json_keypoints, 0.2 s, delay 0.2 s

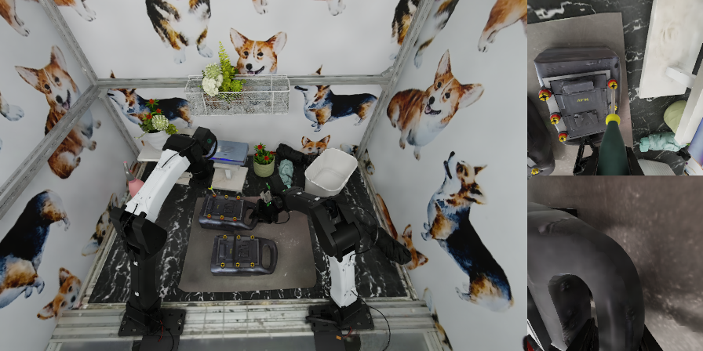R 355 -25 39, 4 66 -75, -8 -74 -66, 32. L 406 139 216, 24 -5 -97, 96 -16 25, 19. Camera -127 -58 880, 65 -1 -76, -2 -100 -1
{"right": {"points": [350.3, -104.6, 129.1, 357.2, -5.7, 56.7, 353.0, -44.4, 22.1]}, "left": {"points": [377.0, 144.4, 332.6, 424.9, 135.8, 221.2, 387.4, 141.9, 211.5]}}

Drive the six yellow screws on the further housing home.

{"right": {"points": [350.3, -104.6, 129.1, 355.9, -17.6, 46.1, 354.3, -32.5, 32.8]}, "left": {"points": [374.8, 144.8, 337.1, 414.9, 136.0, 223.9, 395.9, 139.3, 218.7]}}
